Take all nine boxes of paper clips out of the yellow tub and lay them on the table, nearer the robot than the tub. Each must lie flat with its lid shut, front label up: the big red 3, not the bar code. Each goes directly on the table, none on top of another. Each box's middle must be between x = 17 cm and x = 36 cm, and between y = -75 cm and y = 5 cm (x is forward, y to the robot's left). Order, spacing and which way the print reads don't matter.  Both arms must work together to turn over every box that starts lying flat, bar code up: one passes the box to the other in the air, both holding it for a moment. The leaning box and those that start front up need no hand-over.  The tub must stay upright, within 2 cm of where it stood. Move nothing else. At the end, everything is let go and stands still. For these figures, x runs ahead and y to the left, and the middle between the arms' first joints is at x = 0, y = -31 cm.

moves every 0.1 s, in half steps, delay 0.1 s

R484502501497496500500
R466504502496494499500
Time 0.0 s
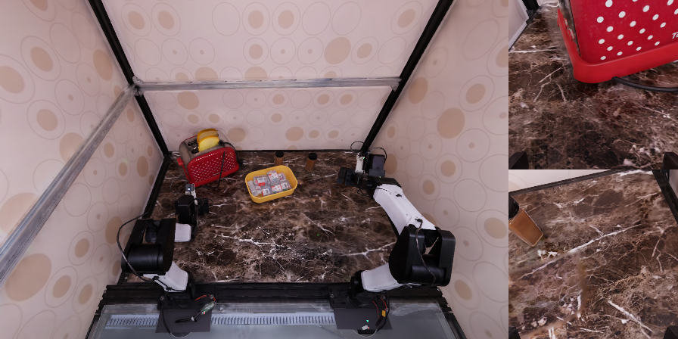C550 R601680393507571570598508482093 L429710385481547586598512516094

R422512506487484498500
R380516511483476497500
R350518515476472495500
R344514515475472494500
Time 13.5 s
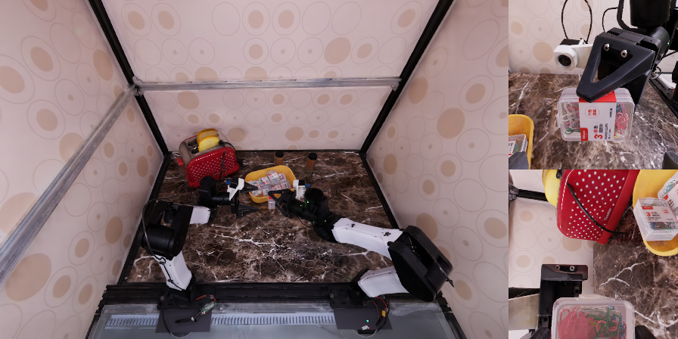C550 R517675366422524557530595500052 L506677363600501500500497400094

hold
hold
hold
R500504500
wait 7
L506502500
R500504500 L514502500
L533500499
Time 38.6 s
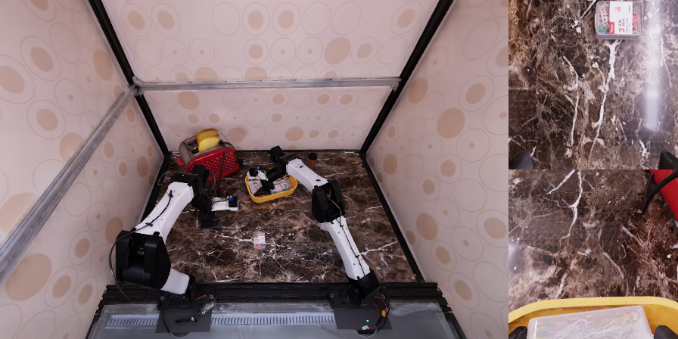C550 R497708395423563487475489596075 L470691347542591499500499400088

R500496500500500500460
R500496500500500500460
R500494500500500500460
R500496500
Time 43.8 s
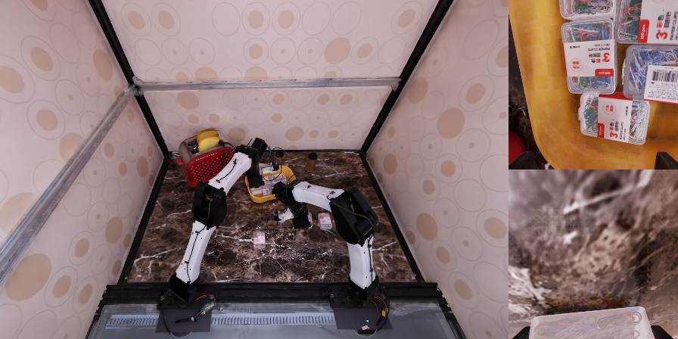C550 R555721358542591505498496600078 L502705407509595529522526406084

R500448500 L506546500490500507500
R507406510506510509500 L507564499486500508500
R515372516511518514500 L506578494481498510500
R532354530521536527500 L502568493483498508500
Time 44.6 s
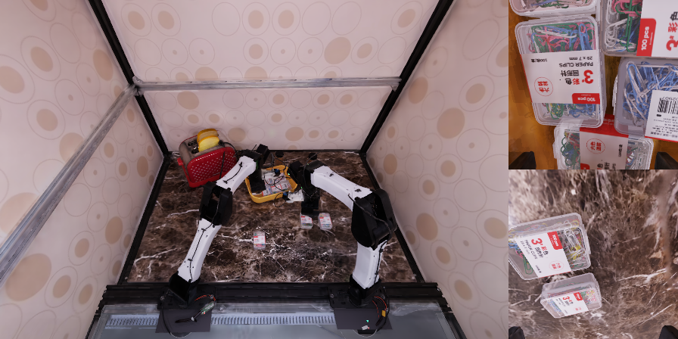C550 R562701366529596505525487596087 L503718407505598521521520404084

R484452613543566550500 L499528499
R474462631544566552500 L500514503
R470474638544568552500 L497512500
R469474644544568552500 L496508496
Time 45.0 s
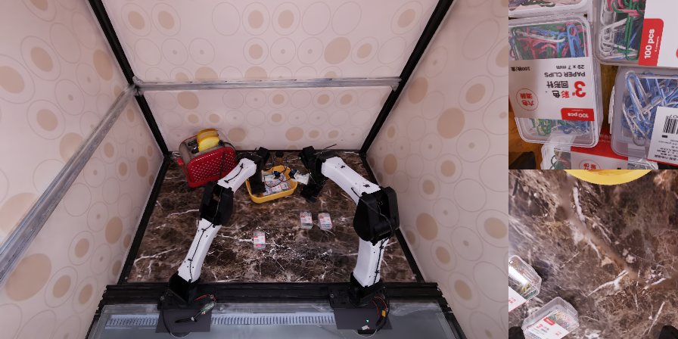C550 R562698382513598514558481579087 L504721407505598521522520404084

R471468648547570552500 L496508496
R468464657550570552500 L494508497
R468464662552570550500 L494508494
R459476656546558545500 L493508496
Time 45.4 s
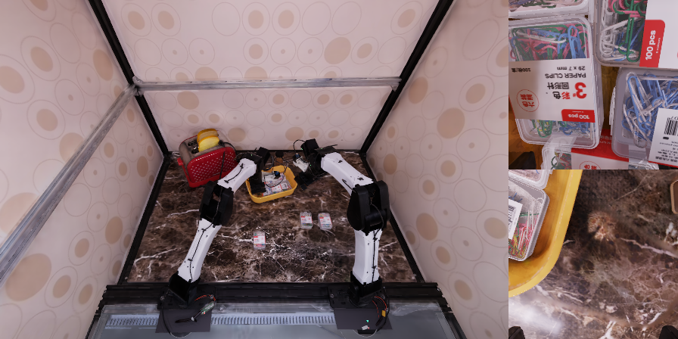C550 R559701401502596528584484552087 L504721407505597522522520404084

R452488646539546537500 L494508494
R457488614532530527500 L494508494
R462482584524518519500 L494506494
R475464555521510513500 L494506494
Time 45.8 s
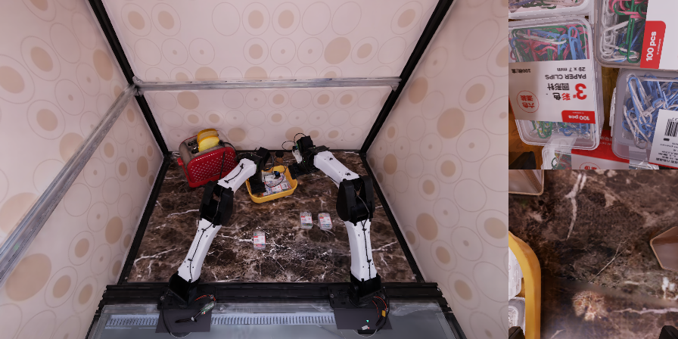C550 R554707419497592538594490531087 L504721407505597522522520404084

R480448542520506512500 L496506496
R484446529518504510500 L496506496
R485446528518502507500 L497506497
R485448528518502507500 L497506497
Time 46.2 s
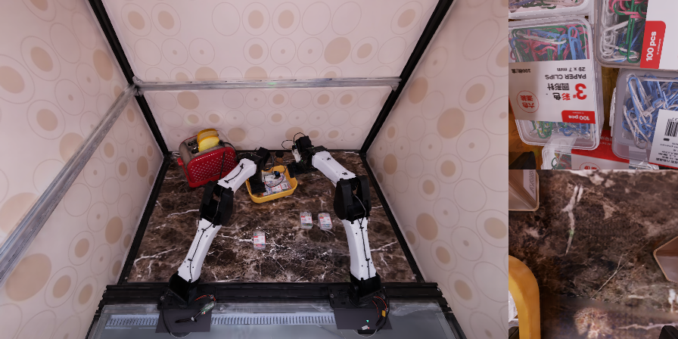C550 R553709422497592539596492528087 L504721407505597522522520404084

R485448528518500507500 L497506497
R487452524517500506500 L497506497
R488460517513500504500 L497504497
R494470508508500503500 L497506497
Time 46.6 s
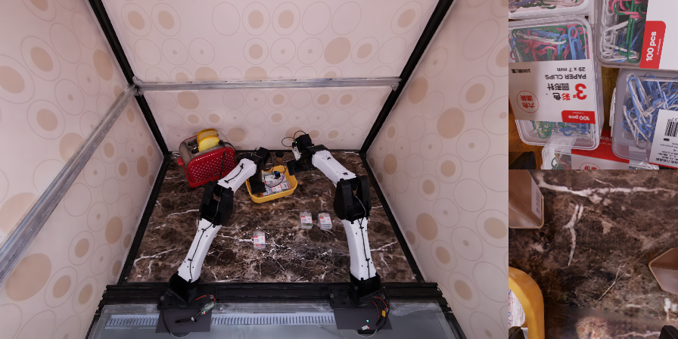C550 R552706425495590544596492527087 L504721407505597522522520404084

R497476503 L497504497
R501482501 L497504497
R501484499 L497504497
R501486499 L497504497
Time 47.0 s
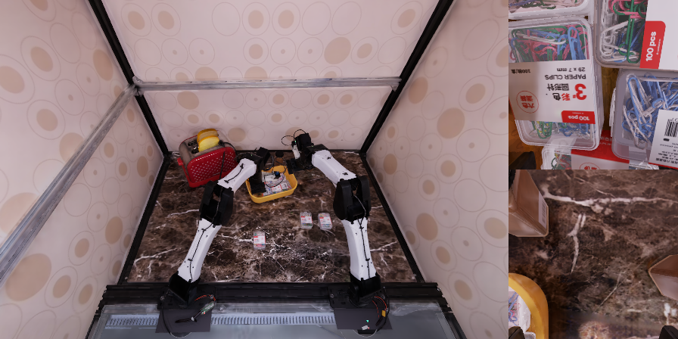C550 R551704426494589546596492527087 L504721407505597522521520404084

R501492499 L500504497
L499504499
R501506499 L499504499
R503508497
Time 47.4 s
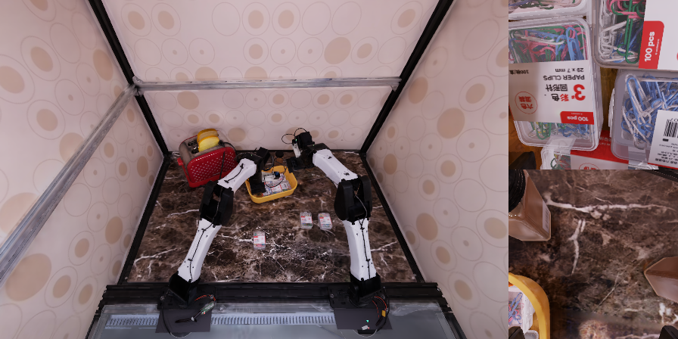C550 R551701426494588547596492527087 L504721407505598521521520404084

R503508497
R501508499
R501508499
R501508499
R501506499
R501506499
R501506499
R501506499
R501506499 L500502500500500500460
R501506499 L500502500500498500460
R501506499 L504496504501500499460
R500506497 L504496504501500499460
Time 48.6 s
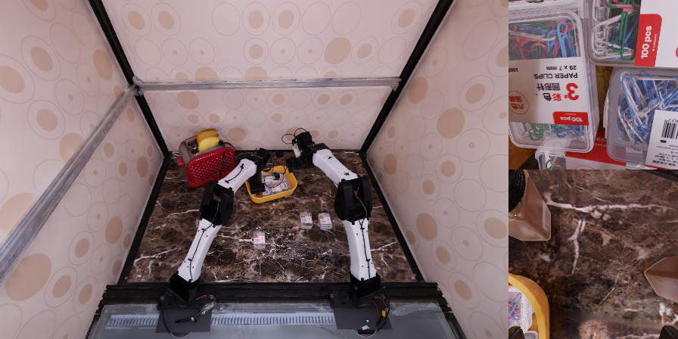C550 R551701426494588547596492527087 L503722406504598520521519404070

R501506499 L504496504501498499460
R500512497 L504496504
R497518497 L503496506
R494536497497498500500 L501484504
R490548498 L501470504504500496490
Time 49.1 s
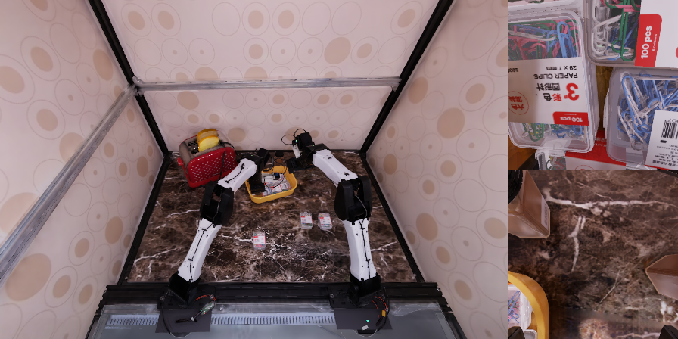C550 R552703425494589546596492527087 L503722406504598520521519404070

R486558500500496500500 L503446503509500494490
R484564501 L501422501510500493490
R483558505 L510374502521500488490
R484554507 L518326505534500481490
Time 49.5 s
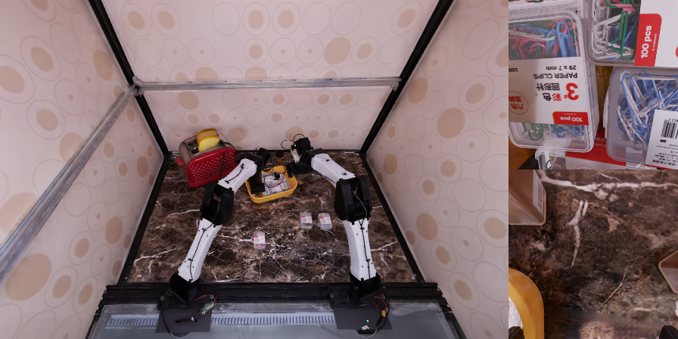C550 R551710424494589545596492528087 L503722406503598519521518404070

R486548508 L482310481536504479490
R489546505 L448308464537508478490
R490538504 L410348445529512481490
R493532504 L379390442520514489490
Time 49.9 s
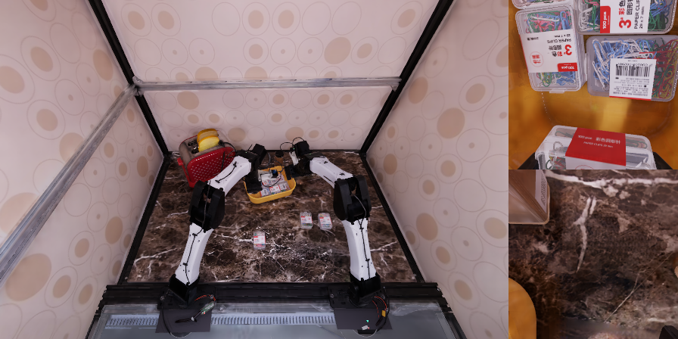C550 R549713424492589546595494529087 L498707398507597524519522404070

R500528506 L357430438511514495490
R499528501 L368448441510518493490
R487528498 L385448436511524492490
R480526494 L391442436513526490490
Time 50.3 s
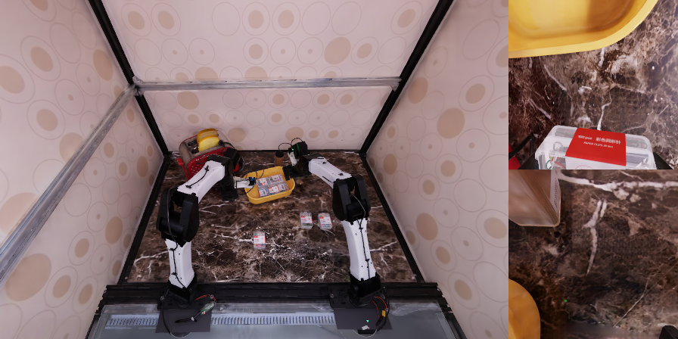C550 R548714424491588546595494530087 L472703383504599517516516403070

R466526491 L389446435514526492490
R455526488 L385456430513528493490
R455526488 L406508441511526495490
R462522492 L430554454511524495490
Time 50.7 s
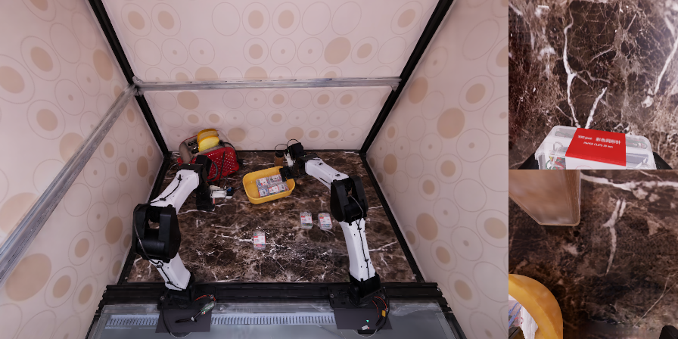C550 R543714422491588546595494530087 L450702370506599513510512401070

R476522495 L469578483514520495490
R484522498 L496574515523516492490
R493522498 L511542545531512492490
R497522500 L510528554531508492490
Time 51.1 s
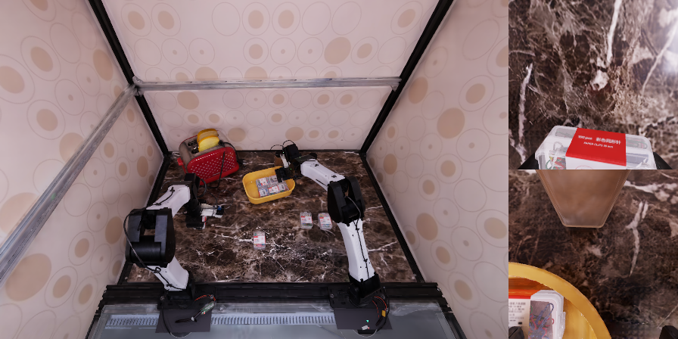C550 R538714421491588547595494530087 L443718358506600505502505400070

R503508503 L511510551528504492490
R508494503 L509502547526502492490
R525454509 L509502536523502492490
R541418513 L508506528518502493490
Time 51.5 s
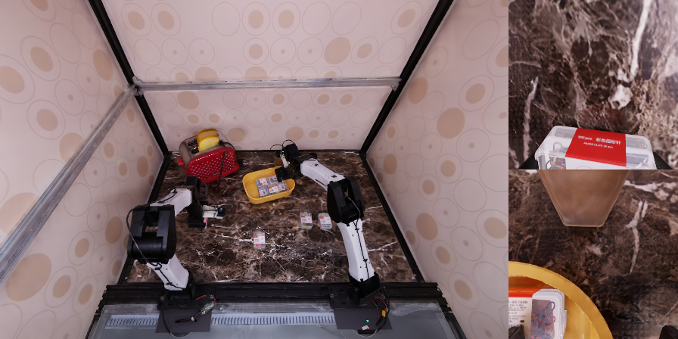C550 R538713421491589546595494530087 L443723362507599511500511401070

R572404514 L508504520513500493490
R605408510 L508504514510500493490
R602436499 L507502510507500493490
R576442496 L507502507507500493490
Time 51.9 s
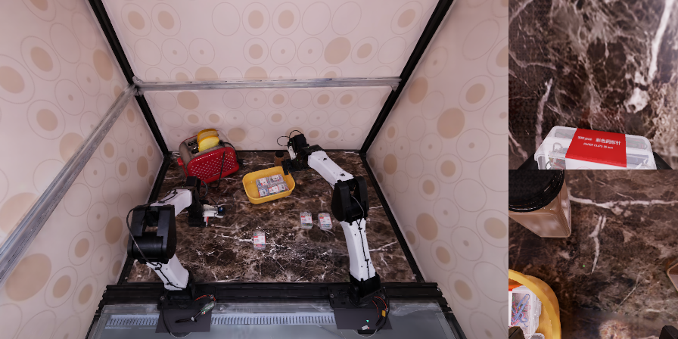C550 R549703424494589545596493527087 L443723364507599514500514401070

R533450496503494500500 L507502507507500493490
R503458497504492501500 L507502507507500493490
R492462500506492503500 L507502507507500493490
R494464503507494502500 L508502506507500493490
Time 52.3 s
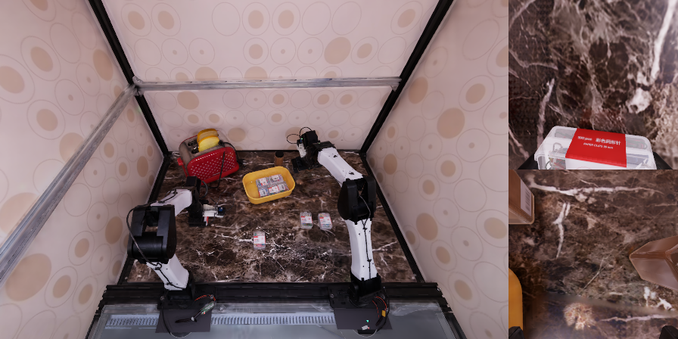C550 R557701423495590542596493527087 L443723364507599515500515401070

R496464504507496502500 L508502506507500493490
R496464504508496500500 L507502504506500494490
R497466506507498502500 L507502504504500493490
R496472504507498502500 L507502504504500493490
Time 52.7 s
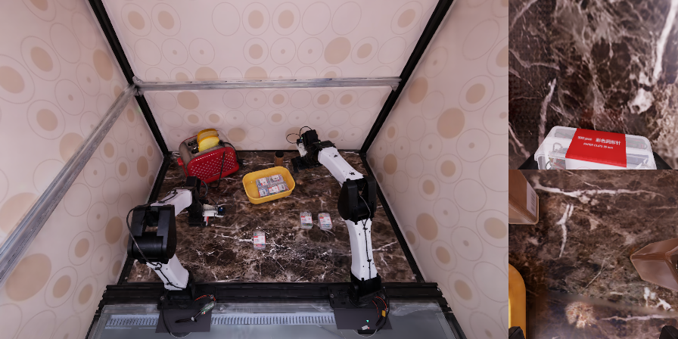C550 R557699423494590543596493529087 L443723365507599515500515401070

R497486503 L507502504506500494490
L508502506507500493490
R499508499 L507502507507500493490
R497512500 L507502504506500494490
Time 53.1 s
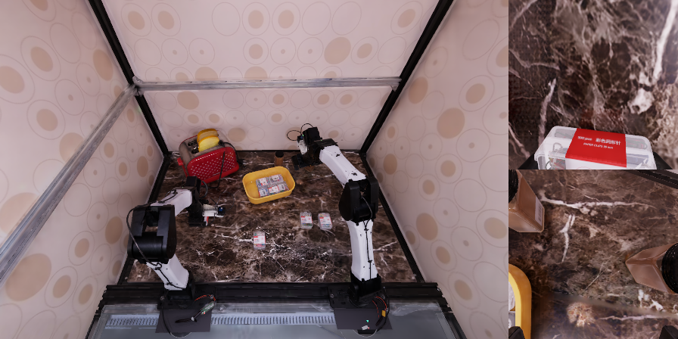C550 R556695424493589546595493529087 L443723365507599515500515401070

R499510501 L507502504504500493490
R500510500 L507502504504500493490
R499512499 L507502504504500493490
R499512499 L508502506507500493490
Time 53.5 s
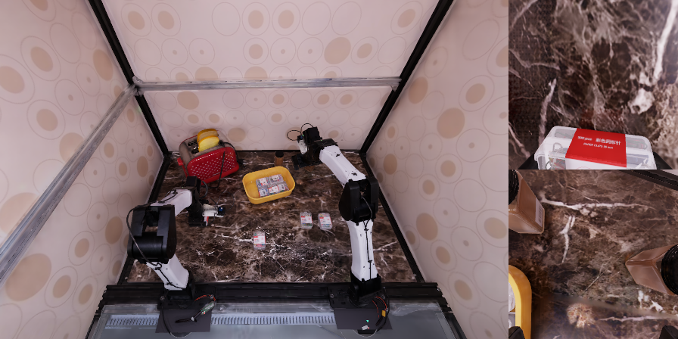C550 R556695424493588546595493529087 L443723365507599515500515401070

R500510497 L508502506507500493490
R499506499 L507502504507500493490
R499506499 L507502504504500493490
R499504499 L508502503504500493490
R500504500 L508502503504500493490
L507502504506500494490
L507502504507500493490
L507502504507500493490
L507502504504500493490
R496506499 L504490501504500493514
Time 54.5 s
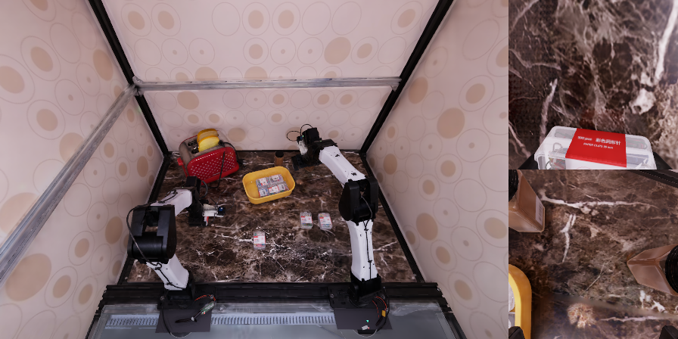C550 R556695424493589546595493529087 L443723365507599515500515401070

R492510500 L503478500504500493511
R476520498 L503466503506500494509
R463530499499502499500 L504450507509500494500
R456544501 L507420516513502493500
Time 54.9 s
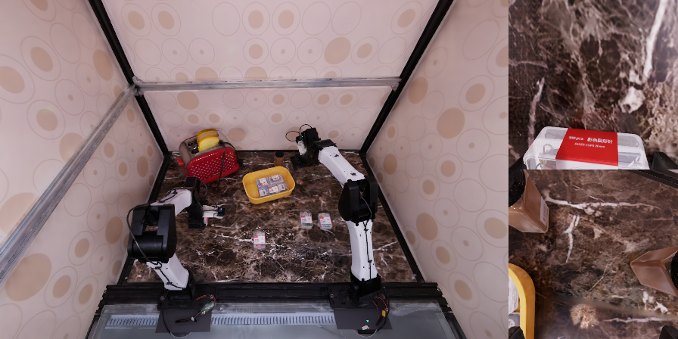C550 R554696423492588546595493530087 L443724363507599512500512401080

R458556502 L507390524516500493500
R473558504497508497500 L508388526518500493500
R491564506497508497500 L522386531518498493500
R503564506499508499500 L538394530516496493500
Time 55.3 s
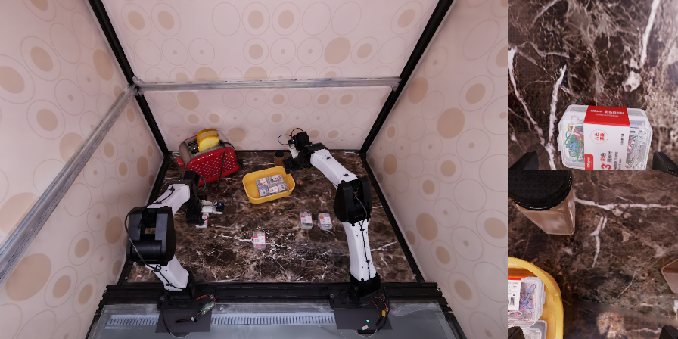C550 R546700422490589546595494532087 L443715364507599512500512401080

R507564507500508497500 L548396535516494493500
R508558509500506497500 L563410545516490493500
R505548511503506497500 L569430548516486493500
R505546511503506497500 L569446551513484493500
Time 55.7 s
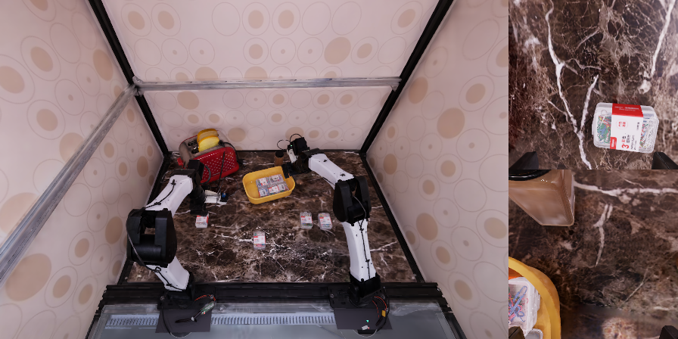C550 R546707422491589545595494530087 L450703370508599515500515401080

R507540510500506497500 L549458539511486495500
R507536507 L540456539514486495500
R506534506 L536454537516486493500
R507532504 L542452540517488495500
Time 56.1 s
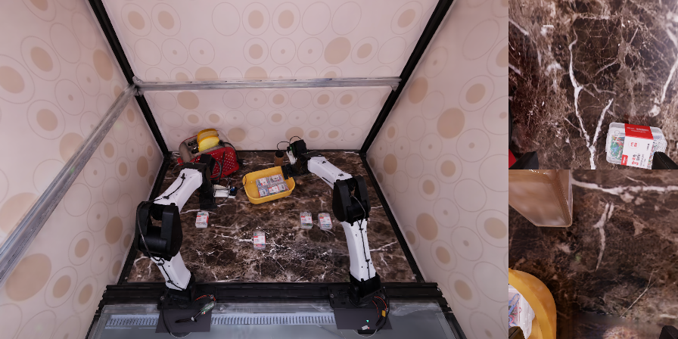C550 R546710423491588546595494530087 L457702374507599515504515401080

R508534503 L540454539517490495500
R507534502 L533456534516490493500
R508534500497504497500 L526458530516490493500
R508532500497504497500 L519460526516492493500
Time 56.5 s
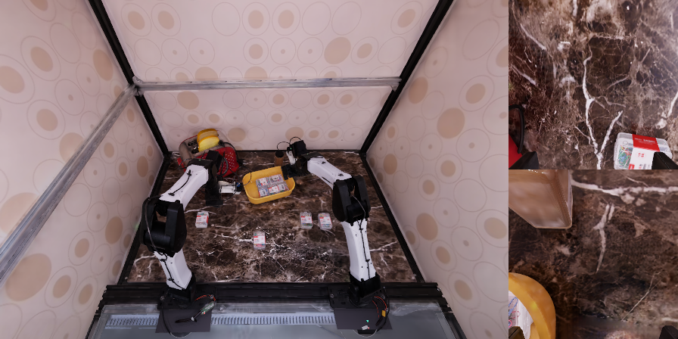C550 R546711423491588547595494530087 L462700377506599516507516402080

R508532500497504497500 L522460526516494493500
R507530502 L524460527516494493500
R508530503 L526458530517494492500
R507532502496504496500 L526458530517494492500
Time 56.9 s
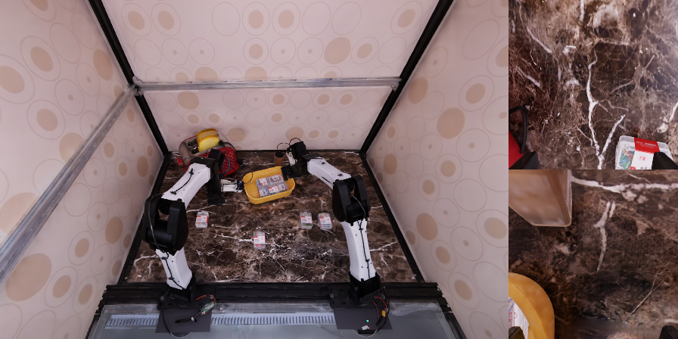C550 R546713423491588547595494530087 L463700379505599516509516402080

R507530502496504496500 L521460524516496493500
R508530500496504496500 L517460523516496493500
R507524502 L514462520516498493500
R507522502 L512462519516498493500
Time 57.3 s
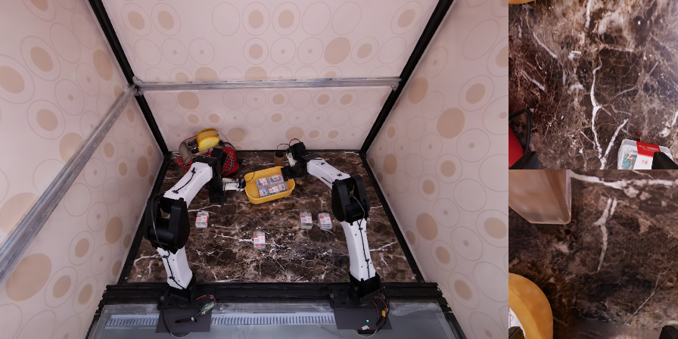C550 R546714423491588546595494530087 L465699380505598517510516402080

R507522502 L514462520516498493500
R507522502 L514462520516498493500
R507520502 L514464517516498493500
R506512503 L508472511511498495500
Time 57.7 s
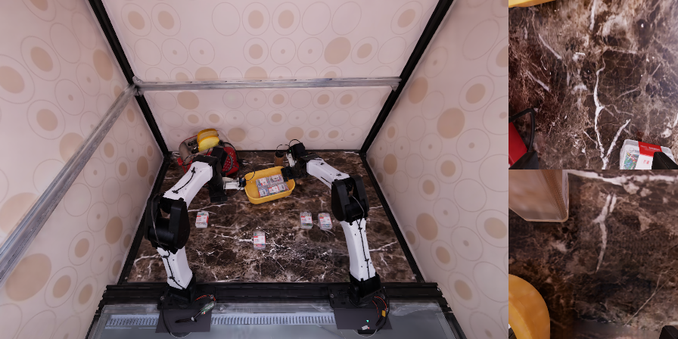C550 R546716423492589545595494529087 L465698381505598518511518402080

R503502503 L506476509510500496500
R503496503 L504478507509500494500
R500494503 L503484506507500496500
R500494503 L503492503
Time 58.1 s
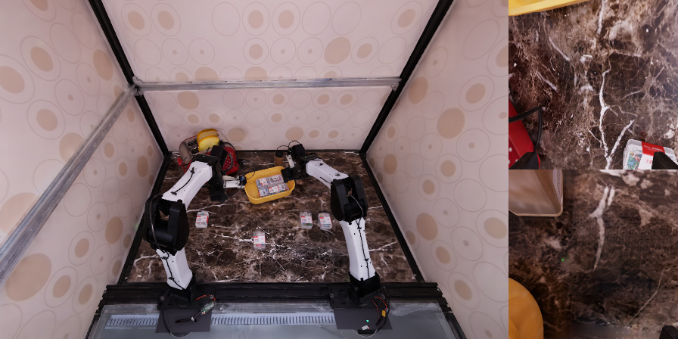C550 R547717423493589545596493528087 L466695382506597522512521403080

R500494503
R500494503
R500494503 L501504499
R500496503 L500504497
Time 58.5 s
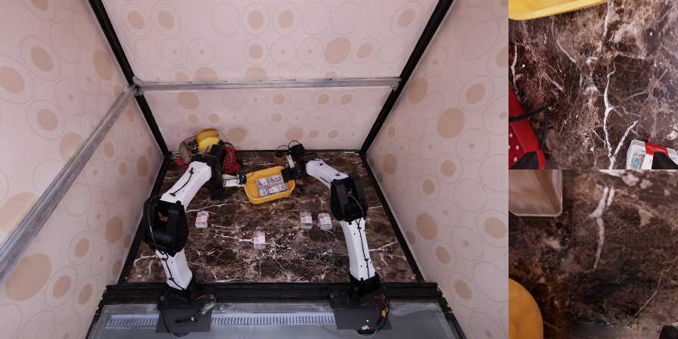C550 R547717423493589545596493528087 L466694382508597524512523403080

R500496503 L499504499
R500496503 L499504499
R500496503 L499504499
R500496503 L499504499
R499496501 L499504499
L499504499
L499504499
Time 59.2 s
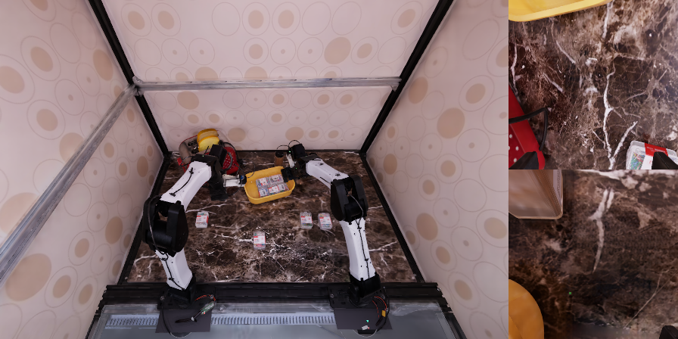C550 R547717423493589545596493528087 L466694382508597524512523403080

L499504499
L500504497
R503498500 L500504497
R504498501 L499504499
R508498503 L499504499
R511498503 L499504499
R515498504 L500504497
R521500505 L499504499
R518498505 L500504497
R514500503
R508498500
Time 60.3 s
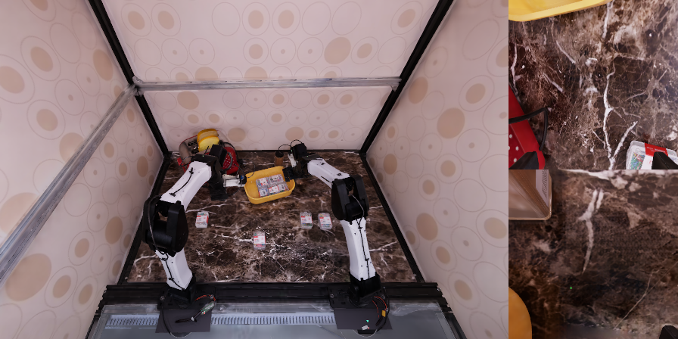C550 R549717424493589545596493528087 L466694382508597524512523403080

R508500500
R506500500
R501500499
R496500496
R490500496
R489500494
R485500493
R482500493
R479500493
R478500491
R482500493
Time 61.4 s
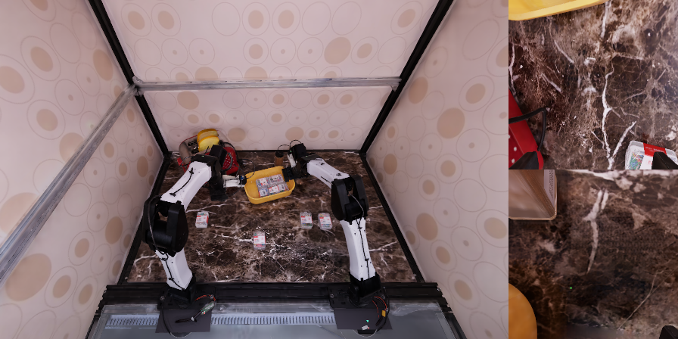C550 R547717423493589545596493528087 L466695382508597523512522403080

R486500494
R490500496
R493498496
R492498497
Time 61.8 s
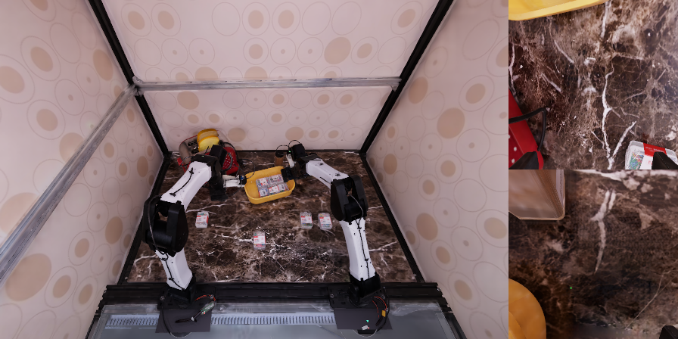C550 R546717423493589545596493528087 L466695382508597523512522403080

R493500496
R493500496
R494500497
hold
hold
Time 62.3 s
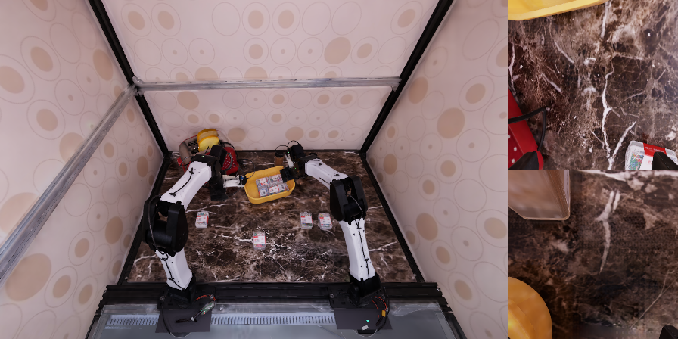C550 R545717423493589545596493528087 L466695382508597523512522403080

hold
R503500500
R506500500
R510500502
R517500503
R524500505
R525500506
R528500506
R531500506
R528500506
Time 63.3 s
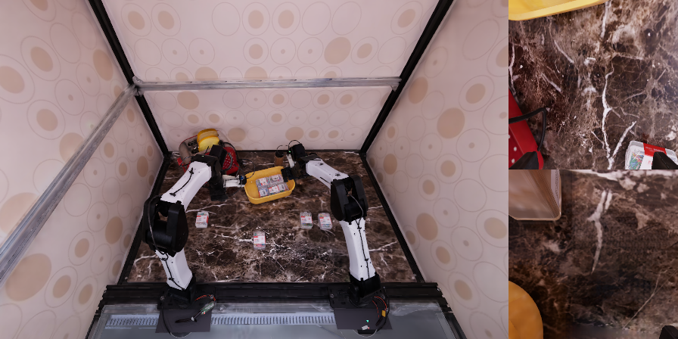C550 R547717423494589545596493527087 L466695382508597523512522403080

R523500503
R520500503
R520500503
R520500503
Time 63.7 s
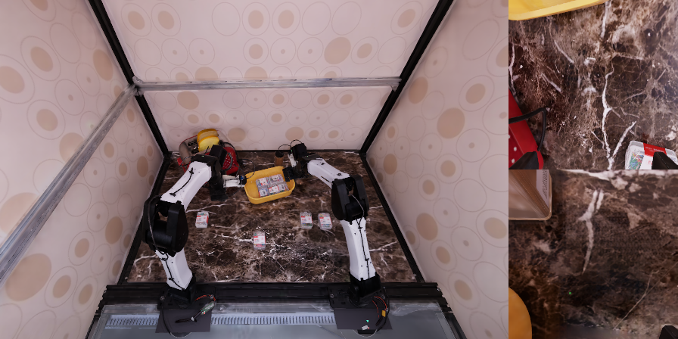C550 R549717424493589545596493528087 L466695382508597523512522403080

R518500502
R518500502
R520500503
R518500502
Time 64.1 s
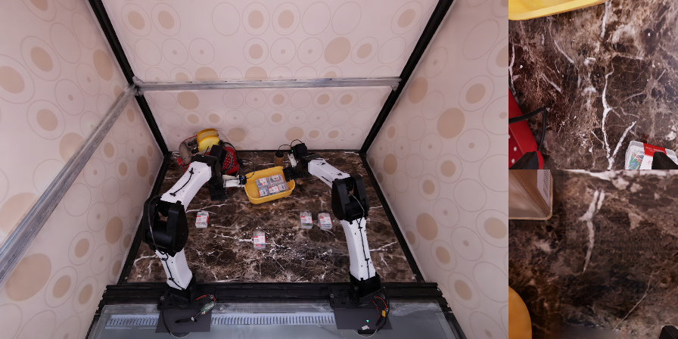C550 R549717424492589545595494529087 L466695382508597523512522403080

R516500502
R511500500
R507498499
R504498499
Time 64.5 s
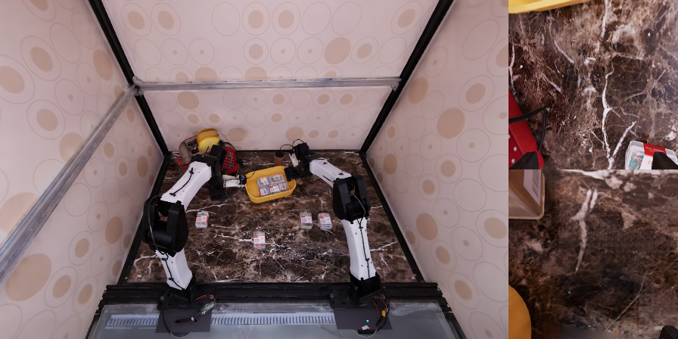C550 R550717424492589545595494529087 L466695382508597523512522403080

R504498499
R503496500
R503494500
R503494500
R503494500
R503494500
R503494500
R501496499
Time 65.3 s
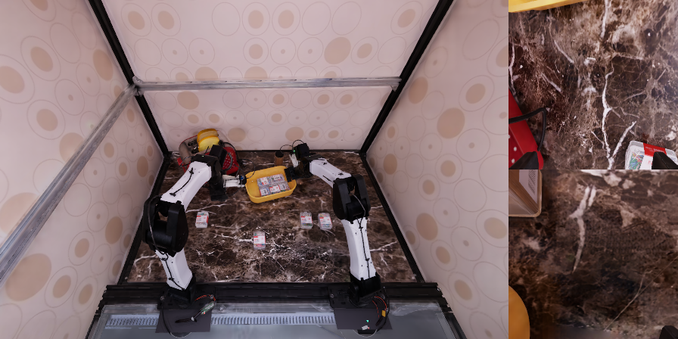C550 R551717424493589545595493529087 L466695382508597523512522403080

R500496500
R500496500
R497496500
R497496500
R497496500
R496496501
R496498501
R496498501
R491500503
R487502504
R483506505
R479508507
R480508508
R480508508
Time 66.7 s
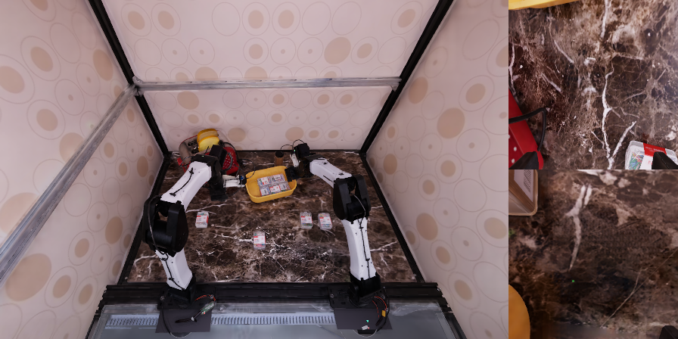C550 R551717424494589545596493528087 L466695382508597523512522403080

R480510508
R477512505
R472512505
R467516504
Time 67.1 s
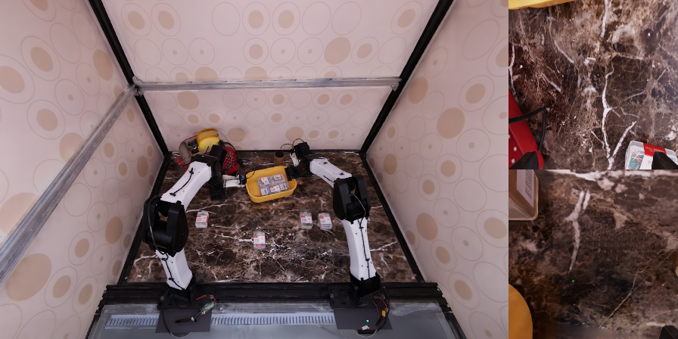C550 R551716425494589546596492528087 L466695382508597523512522403080

R469520500
R465526495
R465532492496496501500
R468532492496496501500
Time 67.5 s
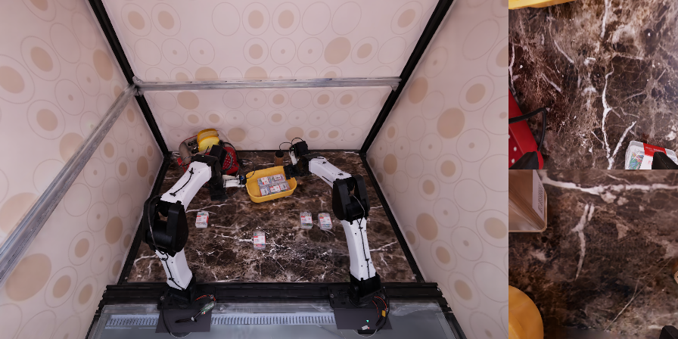C550 R549714425494588548596492527087 L466695382508597523512522403080

R469534494494496500500
R472532494494498500500
R475532497496498501500
R477536494493498501500
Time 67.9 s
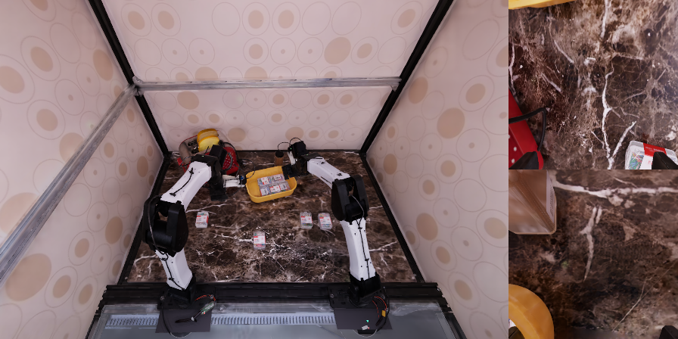C550 R548713425494587548596492527087 L466695382508597523512522403080

R479538493493496501500
R480540494493496501500
R480540494493496501500
R480534494493496501500
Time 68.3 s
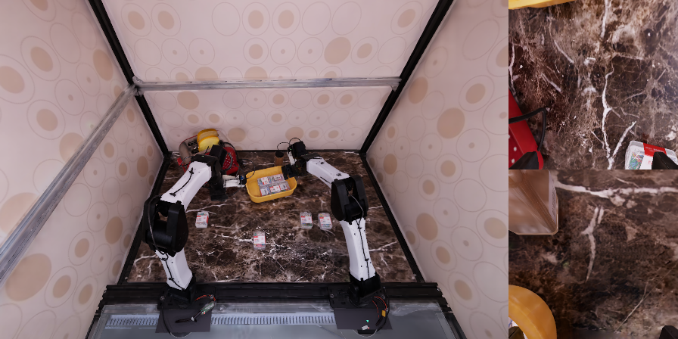C550 R547714425494588548596492527087 L466695382508597523512522403080

R485520496
R489506497
R493498498
R496498499
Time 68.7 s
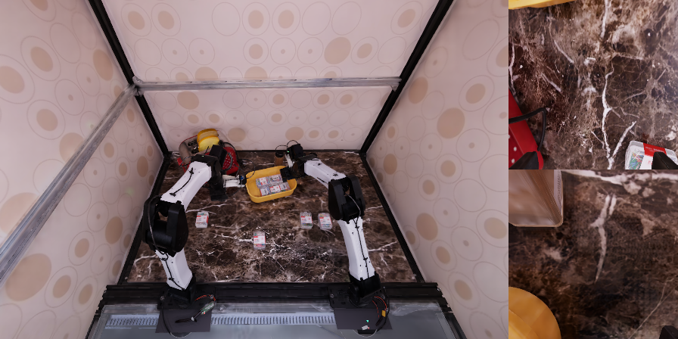C550 R546718425494589546596492528087 L466695382508597523512522403080

hold
hold
hold
hold
